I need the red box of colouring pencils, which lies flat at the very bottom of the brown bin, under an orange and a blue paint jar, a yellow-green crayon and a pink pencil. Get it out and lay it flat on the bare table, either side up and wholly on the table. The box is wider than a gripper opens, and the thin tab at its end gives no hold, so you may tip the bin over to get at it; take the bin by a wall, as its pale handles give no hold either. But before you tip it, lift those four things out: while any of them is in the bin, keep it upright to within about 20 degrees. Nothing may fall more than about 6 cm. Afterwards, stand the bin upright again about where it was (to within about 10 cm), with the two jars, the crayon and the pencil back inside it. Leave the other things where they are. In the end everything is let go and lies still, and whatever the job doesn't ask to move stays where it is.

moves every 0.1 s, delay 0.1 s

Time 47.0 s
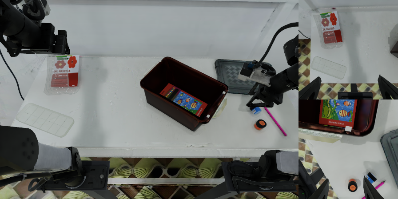C554 R583622343467593512547505588049 L431584353500588547600501498092

R433483515489511499491
R430496517491511498494
R432519516491510498493
R435535517492510497500
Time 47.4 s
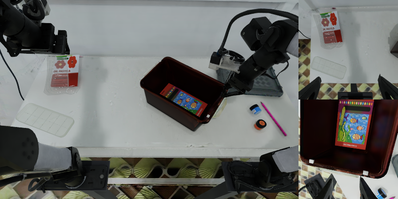C554 R559622346467594502549516586038 L431584353500588547600501498092

R436536519494509498500
R434533521496507499500
R440526521499506500500
R445520519501505500500
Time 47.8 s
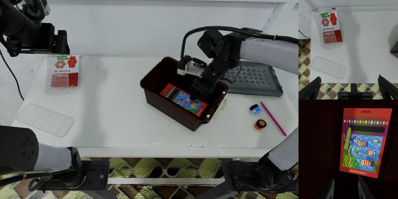C554 R535637352467594496551521583037 L431584353500588547600501498092

R461514514501504500500
R471510512501503499500
R484508507501503498500
R490509504501502498500
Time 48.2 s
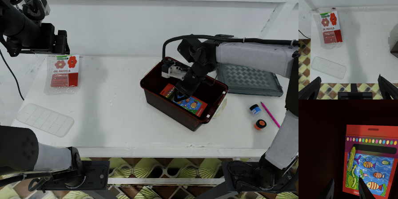C554 R528642354467594495553523582037 L431584353500588547600501498092

R493505503
R495504502
R496503502
R496503502
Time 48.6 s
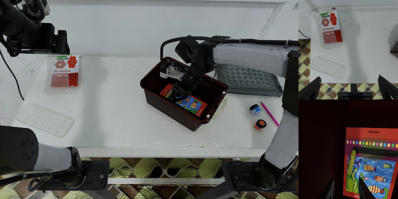C554 R528643354467594495553523581037 L431584353500588547600501498092

R496503502
R496503502
R497502502
R498499503
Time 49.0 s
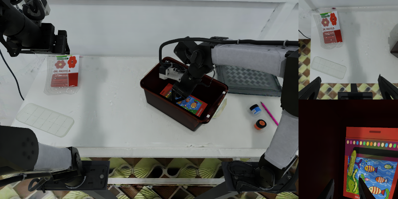C554 R527644354469595495554522581037 L431584353500588547600501498092

R498498503
R498498503
R498497502
R498497502
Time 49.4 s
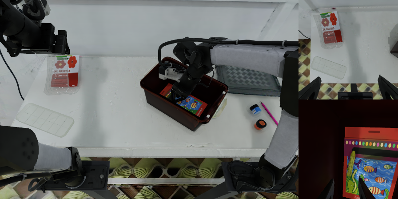C554 R527644354469595496554521581037 L431584353500588547600501498092

R498498501
hold
hold
hold
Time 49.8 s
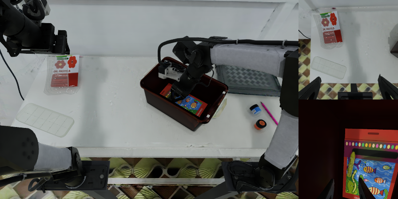C554 R527643354469595496554521581037 L431584353500588547600501498092

hold
R500511499
R500522499
R503527495
R507530489495500496500
R507524490495500497500
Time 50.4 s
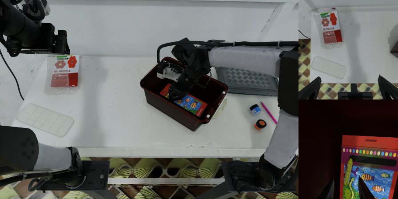C554 R525648357467594499554520582037 L431584353500588547600501498092

R507518491496500497500
R507514491497500497500
R507512491497500498500
R507511491497500498500
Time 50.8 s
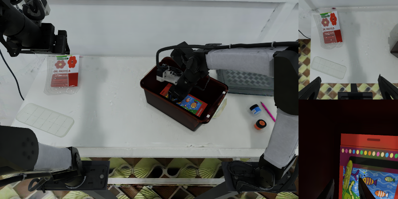C554 R525650357467594499554520582037 L431584353500588547600501498092

R508510491497500498500
R507509491497500498500
R507509491497500498500
R505506494497500498500
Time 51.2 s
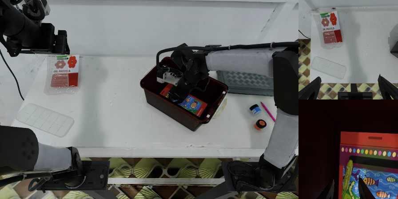C554 R526652355468595497554520582037 L431584353500588547600501498092

R503503496
R502501498
R502501498
R502501498
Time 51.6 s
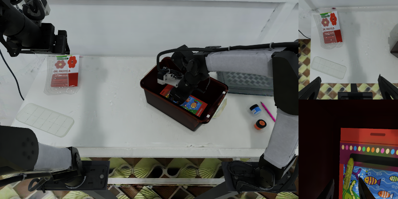C554 R526652355469595497554521582037 L431584353500588547600501498092

hold
hold
R501507499
R500514499
R500516500
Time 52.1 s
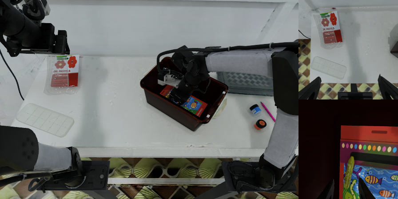C554 R527655354469595496554521581037 L431584353500588547600501498092

R499514501
R498509502
R498507502
R498504502
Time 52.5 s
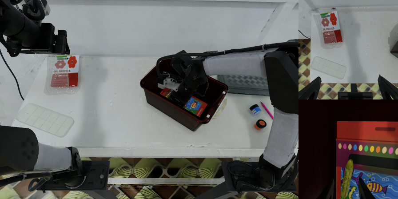C554 R527658354470595495554521581037 L431584353500588547600501498092

R498503502
R498503501
R498502502
R499503502501500501464
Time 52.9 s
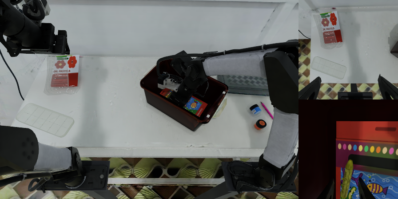C554 R527658354469595496554521581024 L431584353500588547600501498092

R499502501501500501464
R501502498500500500488
R501501498499500500490
R501501499499500500490
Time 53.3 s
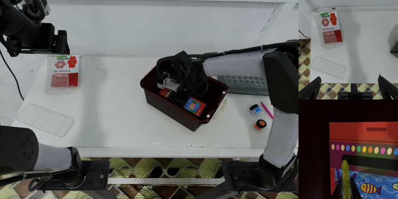C554 R527658354469595496554521582011 L431584353500588547600501498092

R500500499499500500490
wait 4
R497474507505501503490
R495449514510502505490
R506429513510508503490
R514414515512515501490
R527408513512526499490
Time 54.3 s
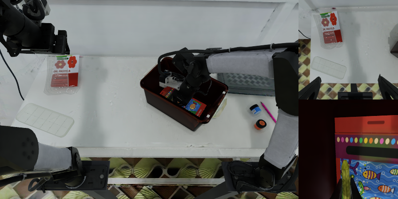C554 R530647351472596495558521579011 L431584353500588547600501498092

R538411510511535496490
R550419503509542494490
R555425499510546493490
R566442492510549492490
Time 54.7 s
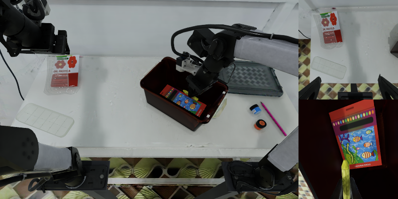C554 R544625346482598503583514554011 L431584353500588547600501498092

R574457488511551491490
R580479485511551491490
R582498481510550491490
R574520483510545492490
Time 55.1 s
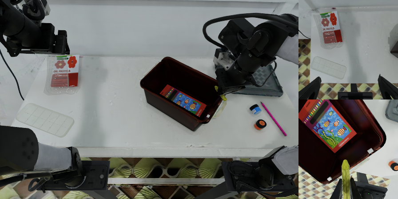C554 R567618339495599513600503509011 L431584353500588547600501498092

R567532485511539494490
R554545489511530496490
R546552491509524498490
R541554495508514498490
